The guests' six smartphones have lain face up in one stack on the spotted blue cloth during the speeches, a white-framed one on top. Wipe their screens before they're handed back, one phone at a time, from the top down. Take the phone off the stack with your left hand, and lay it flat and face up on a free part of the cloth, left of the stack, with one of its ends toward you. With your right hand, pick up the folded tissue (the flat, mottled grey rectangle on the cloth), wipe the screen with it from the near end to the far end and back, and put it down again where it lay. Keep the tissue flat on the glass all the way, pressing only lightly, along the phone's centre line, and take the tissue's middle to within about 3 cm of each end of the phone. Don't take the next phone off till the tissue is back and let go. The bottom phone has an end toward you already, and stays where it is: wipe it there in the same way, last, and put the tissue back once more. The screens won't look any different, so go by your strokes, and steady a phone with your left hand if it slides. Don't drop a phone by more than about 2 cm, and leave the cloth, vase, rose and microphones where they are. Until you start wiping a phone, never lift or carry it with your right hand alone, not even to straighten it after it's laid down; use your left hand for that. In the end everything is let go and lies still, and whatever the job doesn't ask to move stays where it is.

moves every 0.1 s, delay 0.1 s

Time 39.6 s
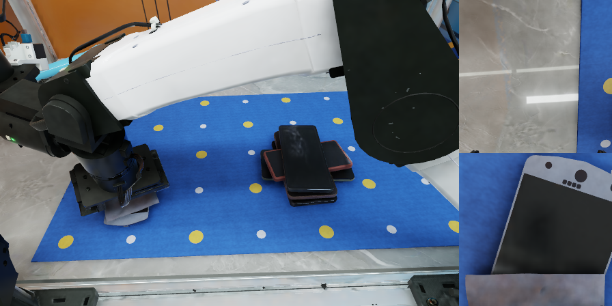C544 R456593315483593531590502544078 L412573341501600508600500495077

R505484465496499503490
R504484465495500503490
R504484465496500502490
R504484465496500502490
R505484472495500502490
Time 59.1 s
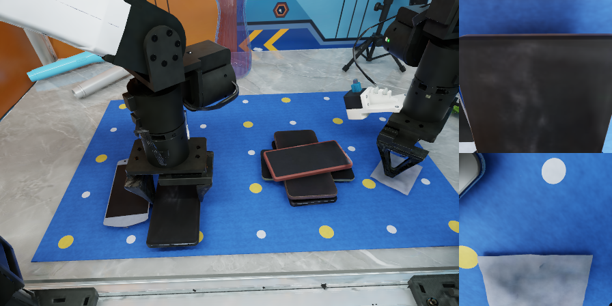C544 R573588330504600496566500575093 L478589312498600498600502503073

L505509505
L505508504
L504508504
L504508504
L504506504
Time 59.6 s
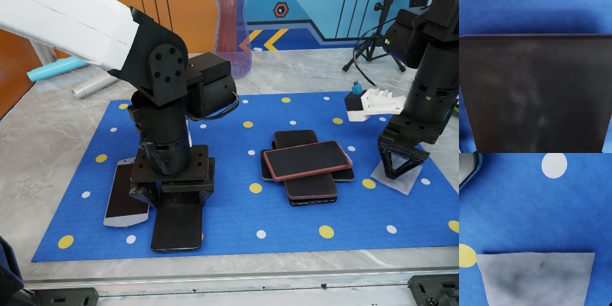C544 R573588330504600496567500575093 L478593312499600498600501503073

L504503504
L505500504
L504499504
L503499503
L503499503
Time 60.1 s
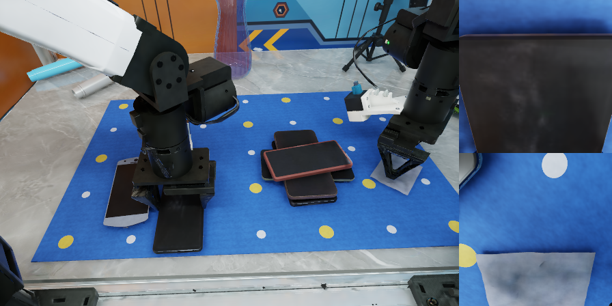C544 R573588330504600496567500575093 L478594312499600498600501503073

L503499503
L503498503
L502498503
L503497503
L503497503
